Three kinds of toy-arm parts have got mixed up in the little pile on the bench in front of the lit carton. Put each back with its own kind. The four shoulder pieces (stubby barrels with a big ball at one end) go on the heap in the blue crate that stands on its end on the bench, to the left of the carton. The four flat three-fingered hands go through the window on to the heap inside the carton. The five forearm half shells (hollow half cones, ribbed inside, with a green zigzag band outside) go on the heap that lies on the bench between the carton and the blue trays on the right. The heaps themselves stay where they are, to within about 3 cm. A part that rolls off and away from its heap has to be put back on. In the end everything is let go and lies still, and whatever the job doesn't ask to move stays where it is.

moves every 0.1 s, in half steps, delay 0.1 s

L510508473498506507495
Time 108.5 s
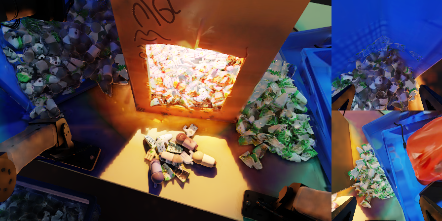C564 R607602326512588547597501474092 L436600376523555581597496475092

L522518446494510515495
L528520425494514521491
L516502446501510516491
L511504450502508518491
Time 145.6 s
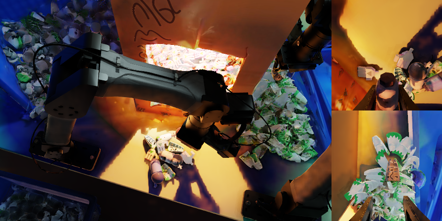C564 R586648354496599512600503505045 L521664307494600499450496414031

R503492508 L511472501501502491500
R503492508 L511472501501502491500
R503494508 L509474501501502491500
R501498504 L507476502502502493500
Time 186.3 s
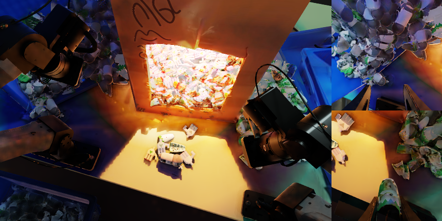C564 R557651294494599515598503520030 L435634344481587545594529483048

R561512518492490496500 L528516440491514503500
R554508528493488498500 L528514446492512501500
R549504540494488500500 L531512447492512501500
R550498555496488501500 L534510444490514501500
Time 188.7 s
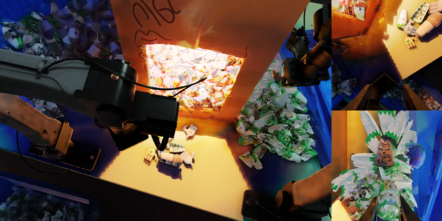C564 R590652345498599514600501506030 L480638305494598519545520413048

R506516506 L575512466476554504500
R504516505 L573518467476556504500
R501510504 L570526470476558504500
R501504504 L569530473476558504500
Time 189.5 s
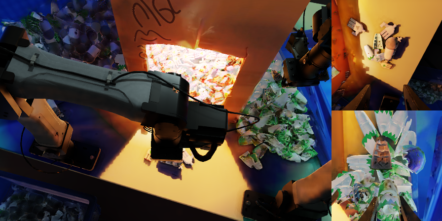C564 R591654345498599512600502505030 L504647297499600505496505400048

L509538495491530503500
L501540497491524505500
L491544499492520509500
L487544500495516510500
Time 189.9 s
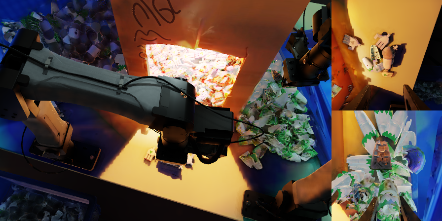C564 R591654345498599512600502505030 L509650296502600502483503402048

L487540500495514510500
L487538500494512508500
L487538500494512508500
L485538501494512508500
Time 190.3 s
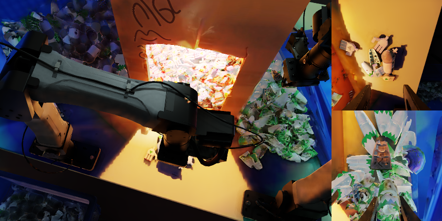C564 R591654345498599512600502505030 L510654296501600502477503403048

L484534501495510510500
L484526501495506510500
L484522501494504508500
L484520501494502508500
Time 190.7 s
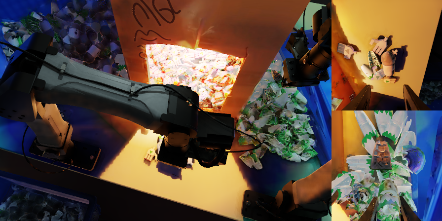C564 R591654345498599512600502505030 L510656296501600502473503404048

L484520501494502506500
L484520501494502506500
L485516501496502506500
L491508499
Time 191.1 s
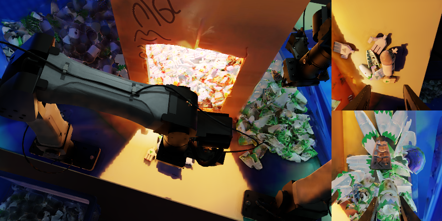C564 R591654345498599512600502505030 L509658296499600501472501404048

L497504497
hold
hold
hold
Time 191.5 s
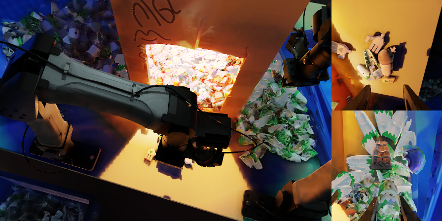C564 R591654345498599512600502505030 L508658295498600500472499404048

hold
R498506501500502500500 L503530501500494500500
R498514501 L504560501500488500500
R497520499 L498576501499484504500
R497528491496504499500 L492562503500486506500
R495534485494504500500 L494540502501488504500
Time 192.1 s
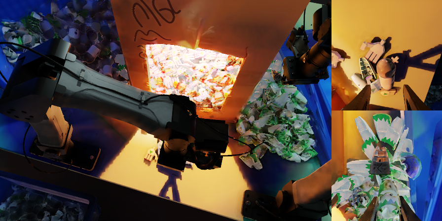C564 R591654348498599515600501505030 L509668295498600500474499403048

R494538481491504499500 L498524501500492500500
R495538479489504499500 L500520500500494500500
R497530478489504499500 L498520501
R497526478489504499500 L498520501
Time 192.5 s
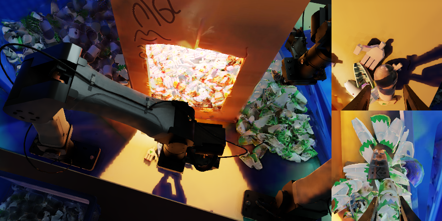C564 R592657348498599516600501504030 L509673296498600500476499403048

R495522479491504499500 L498518501
R495520479491504499500 L498516501
R497520478491504499500 L498512501
R495520479491502499500 L498506501
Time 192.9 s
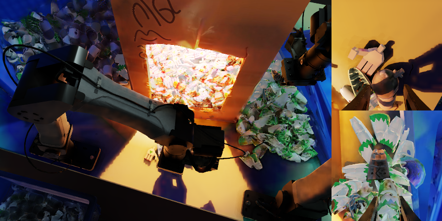C564 R591657348498599515600501503030 L508676296498600500476499403048

R497514484494502500500
R497508491
R498504494497500499516 L500502500500494500495
R497502497499498498516 L500502500500494500495
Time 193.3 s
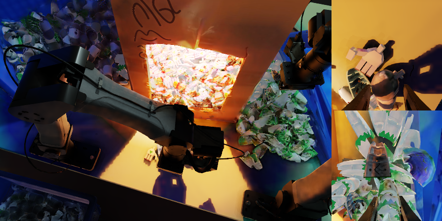C564 R591659346498599512600502501033 L508676296498600500476499403047

R497500499499498498509 L500502500500496500491
L500500500500496500491
L500500500500498500491
L500500500500498500491
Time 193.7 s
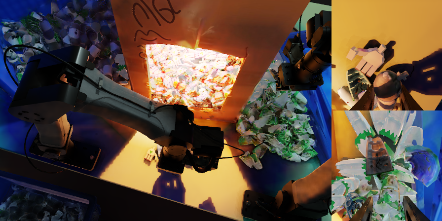C564 R591660345499599511600501502045 L508676296498600500478499402035

L500500500500500500491
L500500500500500500495
L500500500500500500495
R501462510510500499500 L516466499499500492495
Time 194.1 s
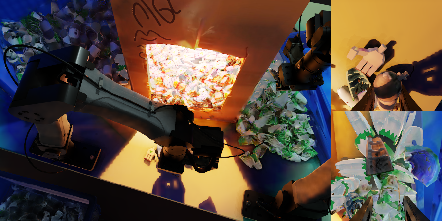C564 R591660345499599511600501502045 L508676296498600500479499402034

R503424520518500498500 L531432498499500484506
R504406518518500498500 L531410498498500482500
R503394522522500497500 L535392497499500479500
R503422514515500499500 L525406498499502484500
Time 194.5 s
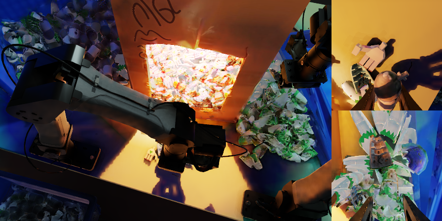C564 R591654345499599512600501502045 L508672296498600500479499402034

R503450508506500500500 L516432499501502489500
R501468502500500500500 L506452500501502496500
R501474504500500500500 L502458499499502498500
R502478506500500500500 L508460499501502496500
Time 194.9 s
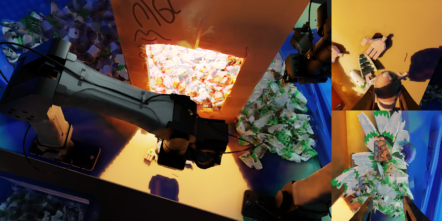C564 R591648344499599512600501502045 L507666296496600500479499402034

R503484509 L515464499500502494500
R502486512 L516466499499502492500
R502488512 L518470498499502492500
R502488512 L516472499499502492500
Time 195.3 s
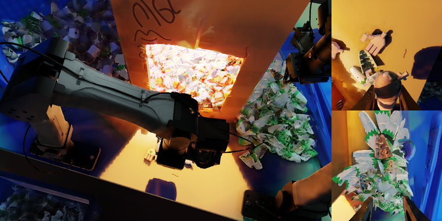C564 R591647344499599510600501502045 L507664296494600500479499402034

R503488514 L516472499499502492500
R503488514 L516472499499502492500
R503492509 L515476499499502492500
R501496504 L508484499500502494500
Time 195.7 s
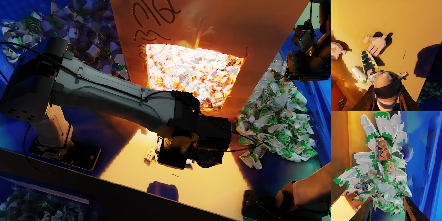C564 R591646345499599511600501502045 L508663296496600500479499402034

L504488499
L502488499
L502490499
L502494499
